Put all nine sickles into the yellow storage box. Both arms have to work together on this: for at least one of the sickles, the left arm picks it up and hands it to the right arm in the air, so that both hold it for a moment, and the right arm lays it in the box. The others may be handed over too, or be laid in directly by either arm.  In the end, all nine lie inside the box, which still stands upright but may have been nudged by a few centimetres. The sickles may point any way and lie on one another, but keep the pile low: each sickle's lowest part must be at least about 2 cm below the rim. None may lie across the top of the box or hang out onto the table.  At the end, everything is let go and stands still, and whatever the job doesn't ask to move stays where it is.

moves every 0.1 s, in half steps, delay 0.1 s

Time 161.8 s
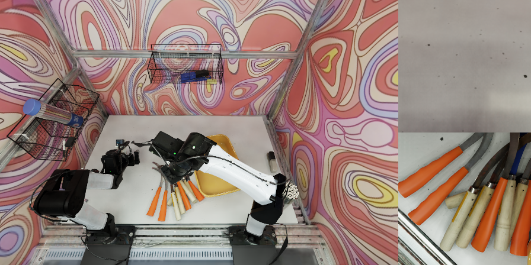C551 R473651320472594521573507567032 L403705382496545589600501504094

R469556506481548493500
R471554507482548491500
R472554505480548490500
R477554502478548488500
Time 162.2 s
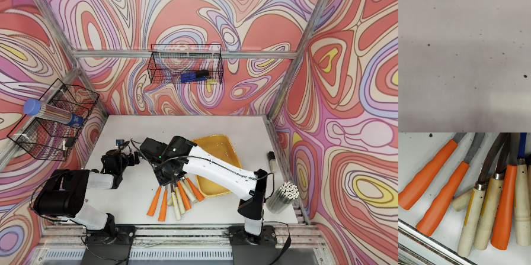C551 R468660322481597517587508548032 L403705382496545589600501504094

R478558498476548488500
R478560496474548487500
R477564494474546487500
R479564492476544488500
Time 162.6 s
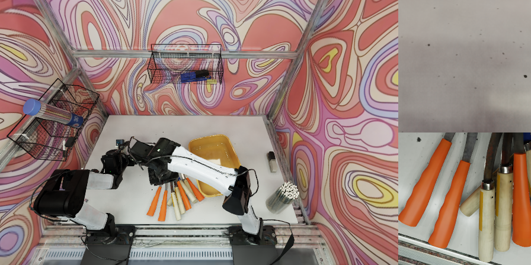C551 R462669323490599511596507527032 L403705382496545589600501504094

R487550493480534490500
R489540493483528493500
R491532496487522494500
R490530497487518494500
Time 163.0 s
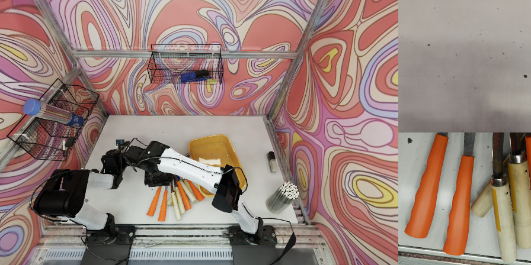C551 R457677323495600505599505510032 L403705382496545589600501504094

R495530497489516495500
R497528497489512493500
R499524496491512494500
R498524499491510496500
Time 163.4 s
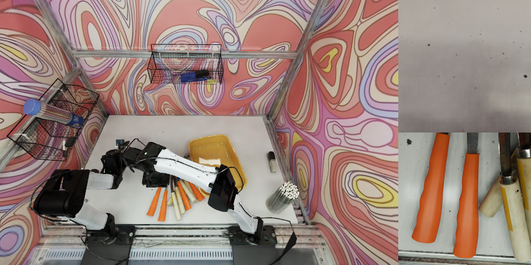C551 R455681323496600502600504503032 L403705382496545589600501504094

R501524498491510494500
R499524498491508496500
R501518498493506496500
R504514499493504496500
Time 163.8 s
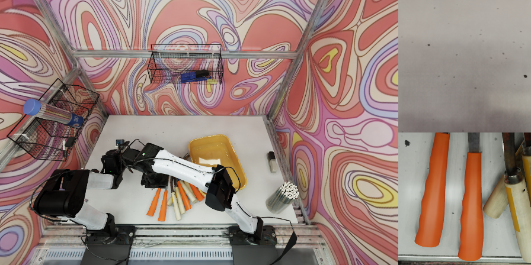C551 R454683323497600500600503499032 L403705382496545589600501504094

R504510499495504497500
R504508499495502497500
R504508499495502497500
R506508500495502497500
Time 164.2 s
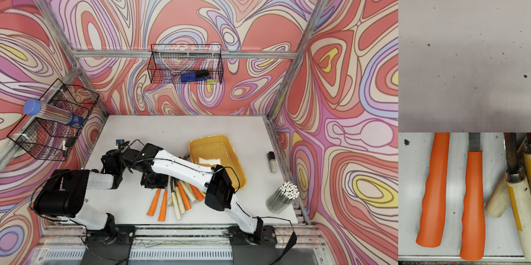C551 R454684322497600499600503498032 L403705382496545589600501504094

R507508498497500495500
R508506500
R508504500
R506502500
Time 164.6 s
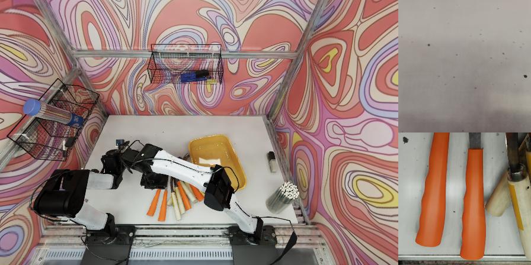C551 R453684322497600498600503498032 L403705382496545589600501504094

R506502502
R504500501
hold
hold
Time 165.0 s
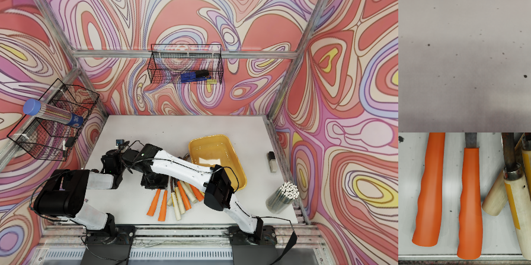C551 R454685322498600498600502498032 L403705382496545589600501504094

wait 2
R501528504
R500554508
R499578510501502498500
R490574516503502505500
R480564520506500510500
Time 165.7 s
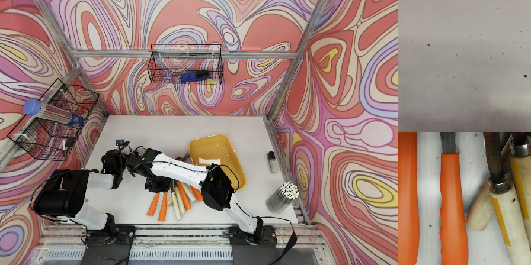C551 R457695322505600495600495497032 L403705382496545589600501504094

R479570517506500510500
R479572517506500510500
R479574515506500508500
R482556514506500508500
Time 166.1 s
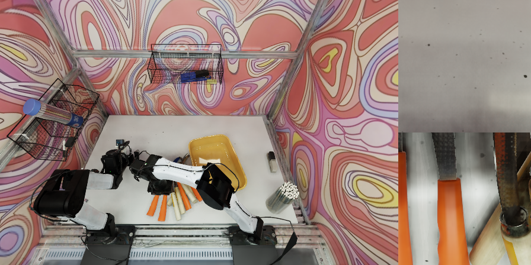C551 R457706323504600495600496496032 L403705382496545589600501504094

R482550512507498506500
R485542509505498505500
R488542507505498505500
R492542506
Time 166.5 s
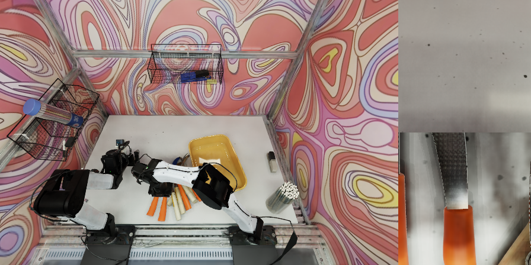C551 R455714324503600496600497496032 L403705382496545589600501504094

R495536505
R492528506
R492526506
R495526505
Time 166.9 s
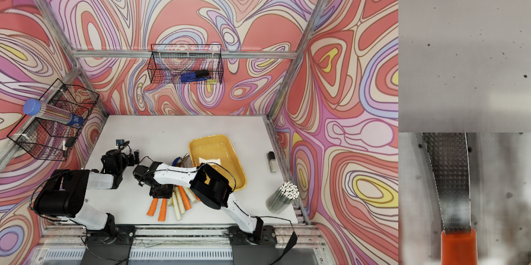C551 R455718324502600496600498496032 L403705382496545589600501504094

R497528503
R497524503
R497518503
R497512503
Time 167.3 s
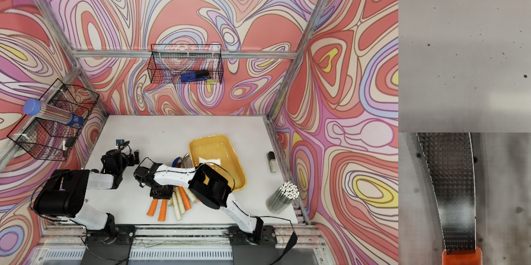C551 R455721324502600497600498496032 L403705382496545589600501504094

R499508502
R499506502
R499506502
R499506502
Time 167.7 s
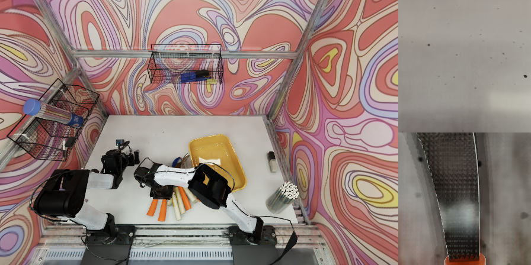C551 R455722324501600497600499496032 L403705382496545589600501504094

R499504502
hold
hold
hold
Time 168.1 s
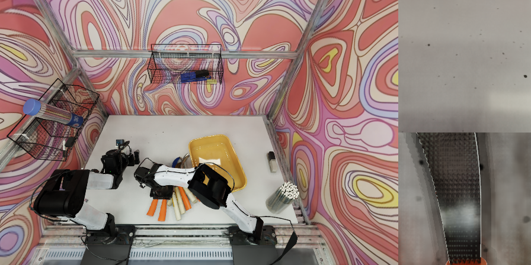C551 R455722324501600497600499496032 L403705382496545589600501504094

R500502500502500499468
R499502502502500499468
R502502501501500498480
R502502501501500498480
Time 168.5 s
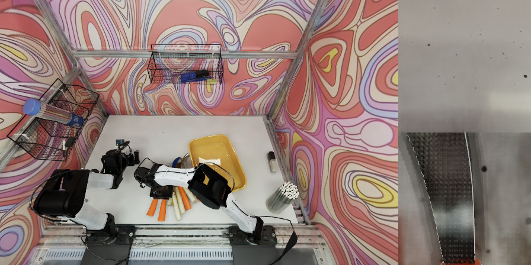C551 R454722325500600497600499496021 L403705382496545589600501504094

R502502501501500498480
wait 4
R502486501
R502472501
R502444501
R498418499
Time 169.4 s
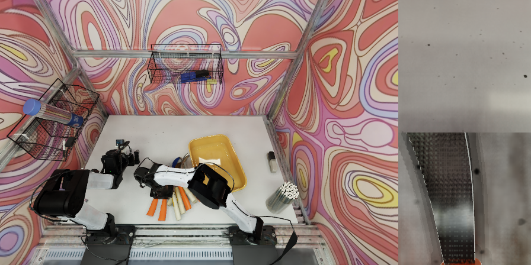C551 R455722325502600498600498496021 L403705382496545589600501504094

R497384497
R498360493497500505490
R501384490497500505490
R507416487497500505490
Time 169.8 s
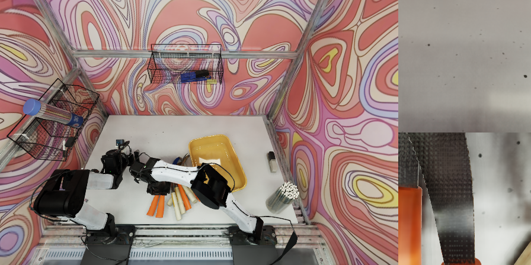C551 R453710326503600499600497497021 L403705382496545589600501504094

R514448487495500503490
R507456487497500505490
R500456492497500510490
R496456493499500512490
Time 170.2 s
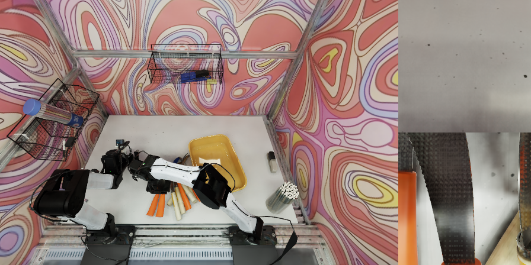C551 R455707325506600498600494497021 L403705382496545589600501504094

R495458495499500512490
R495466495497500510490
R497486495
R497502495
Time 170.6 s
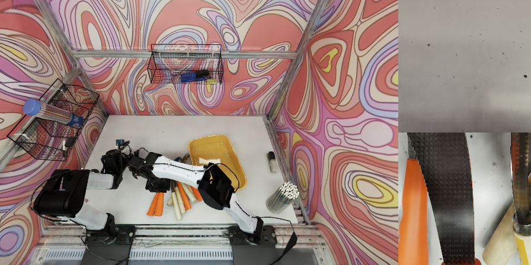C551 R455701325501600499600499497021 L403705382496545589600501504094

R496506499
R498506501
R497506503
R497506503
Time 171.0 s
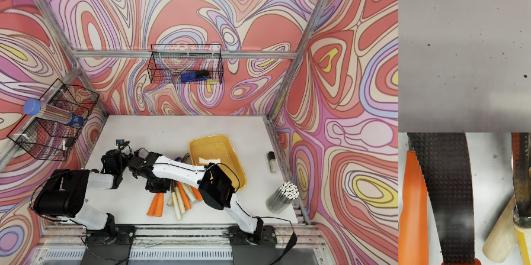C551 R455701324501600497600499497021 L403705382496545589600501504094

R497506503
R499508502
R499510502
R499510502
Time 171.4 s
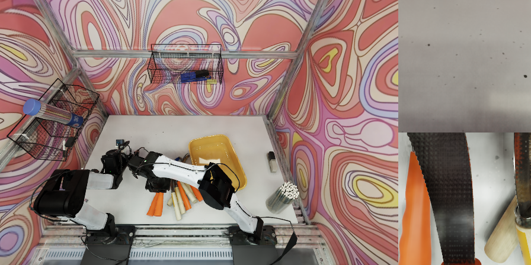C551 R454700324500600497600500497021 L403705382496545589600501504094

R500508500
R500508500
R500506500
hold
hold
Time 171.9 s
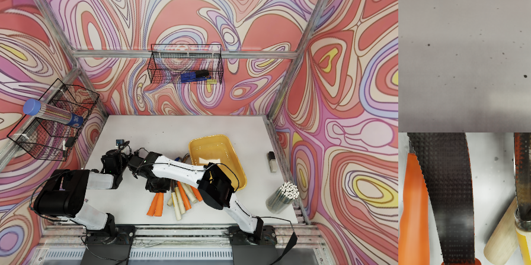C551 R454701324501600497600499497021 L403705382496545589600501504094

hold
R524492512
R549482525502498501490
R573474536502494499490
R580452540503492503490
R572436540506490508490
